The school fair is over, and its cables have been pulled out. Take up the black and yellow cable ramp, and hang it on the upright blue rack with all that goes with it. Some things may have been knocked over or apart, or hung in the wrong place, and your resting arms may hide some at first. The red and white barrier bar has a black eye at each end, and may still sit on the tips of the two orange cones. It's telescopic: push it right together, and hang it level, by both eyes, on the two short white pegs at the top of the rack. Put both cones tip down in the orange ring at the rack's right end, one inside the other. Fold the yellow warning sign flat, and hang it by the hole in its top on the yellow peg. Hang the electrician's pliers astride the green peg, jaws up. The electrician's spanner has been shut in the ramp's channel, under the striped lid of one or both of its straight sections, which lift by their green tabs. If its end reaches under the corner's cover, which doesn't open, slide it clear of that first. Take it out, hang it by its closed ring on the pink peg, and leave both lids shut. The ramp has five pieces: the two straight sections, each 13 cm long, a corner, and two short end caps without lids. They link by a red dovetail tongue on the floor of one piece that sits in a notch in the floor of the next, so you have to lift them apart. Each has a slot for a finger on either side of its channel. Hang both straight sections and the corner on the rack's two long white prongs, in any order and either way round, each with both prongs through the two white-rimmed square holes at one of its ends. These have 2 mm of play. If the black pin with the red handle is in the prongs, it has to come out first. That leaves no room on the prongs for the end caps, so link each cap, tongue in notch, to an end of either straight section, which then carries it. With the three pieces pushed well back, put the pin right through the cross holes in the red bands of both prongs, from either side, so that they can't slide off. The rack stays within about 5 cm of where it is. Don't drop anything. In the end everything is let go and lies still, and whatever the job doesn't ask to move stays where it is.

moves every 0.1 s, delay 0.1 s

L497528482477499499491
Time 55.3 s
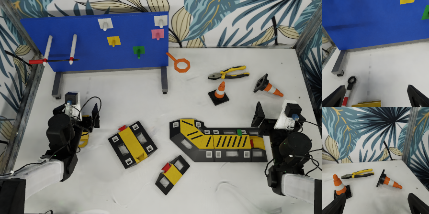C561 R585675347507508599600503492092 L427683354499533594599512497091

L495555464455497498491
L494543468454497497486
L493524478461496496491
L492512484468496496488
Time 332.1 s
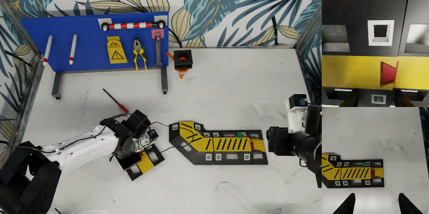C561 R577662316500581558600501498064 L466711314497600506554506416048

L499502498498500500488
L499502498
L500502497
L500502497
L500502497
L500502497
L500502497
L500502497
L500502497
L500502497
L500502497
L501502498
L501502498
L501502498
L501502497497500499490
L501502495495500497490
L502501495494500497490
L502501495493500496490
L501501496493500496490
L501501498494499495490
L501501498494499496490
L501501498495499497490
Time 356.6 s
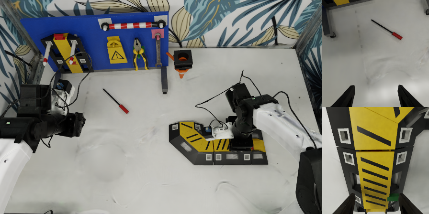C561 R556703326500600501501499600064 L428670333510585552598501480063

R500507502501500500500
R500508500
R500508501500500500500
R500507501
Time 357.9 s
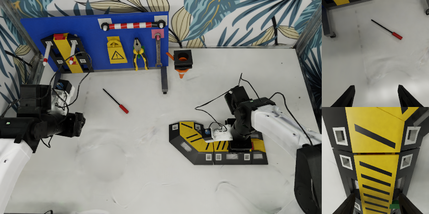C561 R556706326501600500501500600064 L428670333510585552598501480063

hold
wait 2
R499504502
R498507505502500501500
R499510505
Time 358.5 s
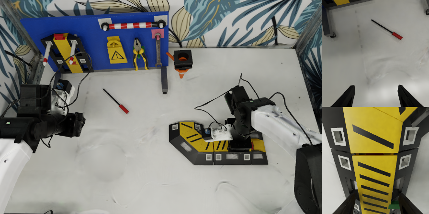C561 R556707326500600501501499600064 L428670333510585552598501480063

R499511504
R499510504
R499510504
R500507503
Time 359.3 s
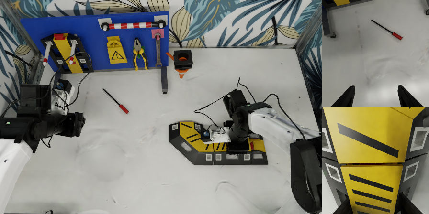C561 R556712326500600501501499600064 L428670334510585552598501480063

R501503499
hold
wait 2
R501501500500500500492
R500501500500500500492
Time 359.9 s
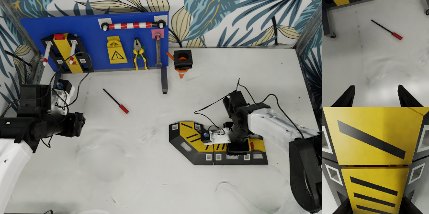C561 R556713326501600500501500600061 L428670334510585552598501480063

R500501500500500500484
R500500500500500500484
R500500501500500500487
R500500501500500500492
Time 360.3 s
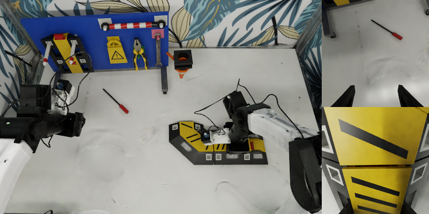C561 R556713325501600500501500600052 L428670334510585552598501480063

R500500501500500500492
R500500501500500500492
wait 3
R490500500500502500490
R480500499500504500490
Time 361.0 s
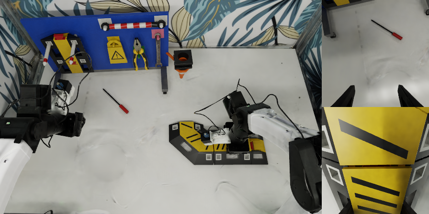C561 R556713326501600500501500600052 L428670334510585552598501480063

R472500499500504500490
R466500498500503501490
R462500497499502502490
R461500497499502503490
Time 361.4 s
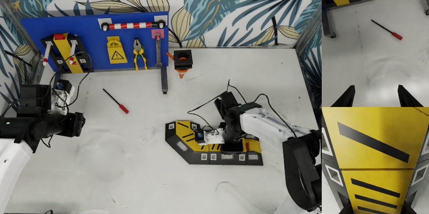C561 R550713325504600499503500600052 L428670334510585552598501480063

R460499497499502503490
R459500496499502504490
R458499496499501505490
R500500500500500500490
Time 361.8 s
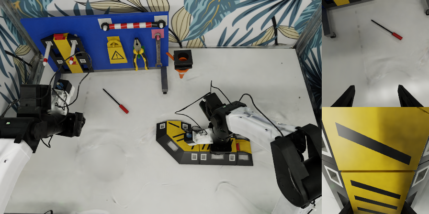C561 R543713325506600499503501600052 L428670334510585552598501480063

R500500500
R504500498
R503500498
R499499497499499501490
R496497495499500503490
R492497496499501503490
R487496496499501503490
R481496496500501503490
R476496496500502503490
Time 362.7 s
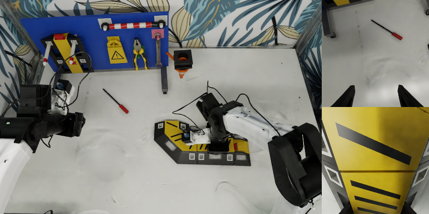C561 R542713325506600499505501600052 L428670334510585552598501480063

R471496496500501503490
R469496497500501503490
R469496497499501503490
R470496497499501504490
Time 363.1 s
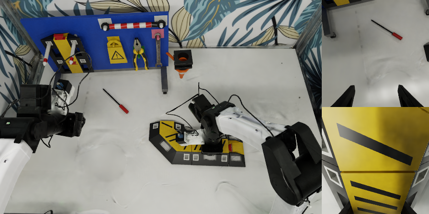C561 R535713325506600499505500600052 L428670334510585552598501480063

R470495496499500504490
R470495495499500504490
R468495495499500504490
R468495495499500504490
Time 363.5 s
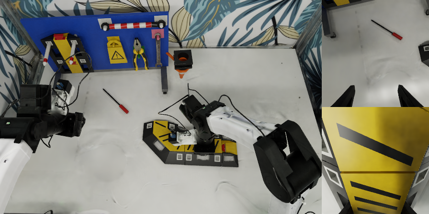C561 R529713325507600499505501600052 L428670334510585552598501480063

R468495495499500504490
R469495495499500504490
R468495495499500504490
R469495494499500504490
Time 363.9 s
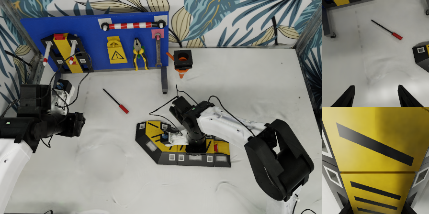C561 R523713324507600499505501600052 L428670334510585552598501480063

R469495495499500504490
R472495495500500504490
R475495495500500504490
R477496496500500503490
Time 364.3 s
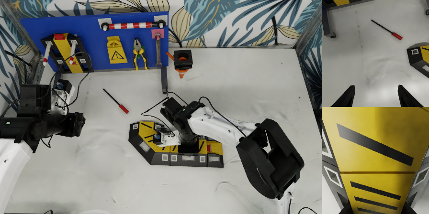C561 R518713324507600499504500600052 L428670334510585552598501480063

R478496497
R480496498500499502490
R481497498
R481499498
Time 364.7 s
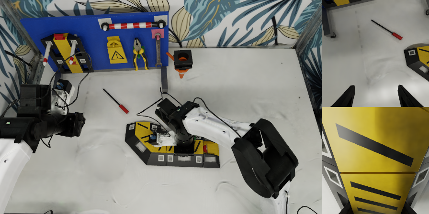C561 R514713324507600499504500600052 L428670334510585552598501480063

R484499497
R487499497
R488499496
R488499496
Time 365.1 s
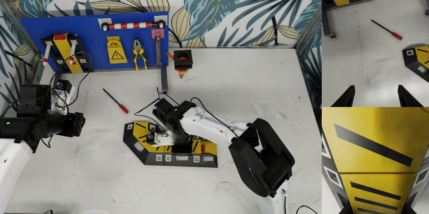C561 R513713324507600499505500600052 L428670334510585552598501480063

R488499497500498503490
R488499497500498503490
R490499496
R492499496
R494499498
R496499499
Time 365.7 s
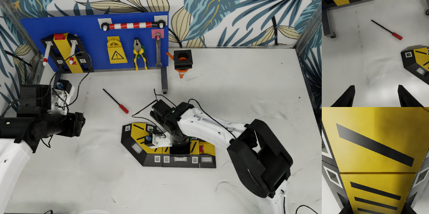C561 R511713323507600499503500600052 L428670334510585552598501480063

R497499500
R497499500
R497499500
R497499500
R497499500
R497499500
R497499500
R498499500
R498499500
R498499500
R500499499500500501514
R503500498500499500513
R507500498500499499510
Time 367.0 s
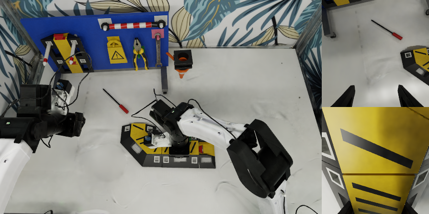C561 R509713322502600497503503600064 L428670334510585552598501480063

R513500500502499495500
R514500501502499494500
R515500501502499494500
R515500501502499494500
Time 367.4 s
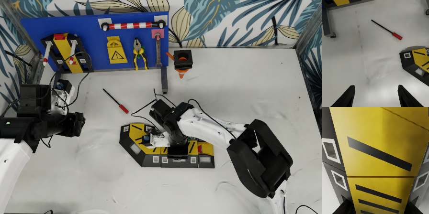C561 R508714322501600497503503600064 L428670334510585552598501480063

R515500501502499494500
R515499501502499494500
R514498502503499494500
R511497503503500495500
R510497503503500495500
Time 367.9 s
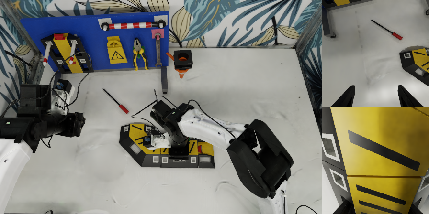C561 R510714322503600498502502600064 L428670334510585552598501480063

R507497503502501496500
R505497501
R503497500
R501498500
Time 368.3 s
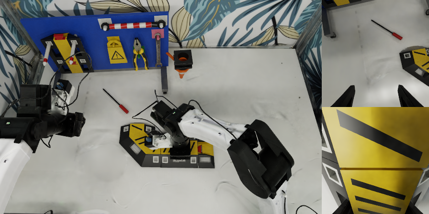C561 R512714322506600499502501600064 L428670334510585552598501480063

hold
R498499500
R498499501
R498499501
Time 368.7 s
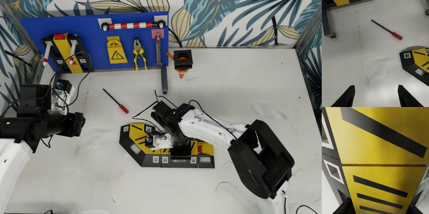C561 R512714322507600499502501600064 L428670334510585552598501480063

R498499501
R498499501
R498499501
R499499501
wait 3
R504490497498500499500
R508480492496499497500
